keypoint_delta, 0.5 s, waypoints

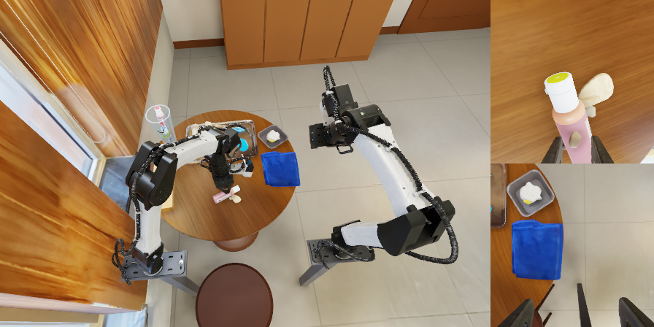R 227 651 495, -4 88 47, 100 0 7, 69. L -92 855 429, 12 96 -26, 27 -28 -92, 24. Camera 900, -2 85 53, 100 3 0

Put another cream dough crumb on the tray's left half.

R500500500496499499505499500 L500503500498502503500499494
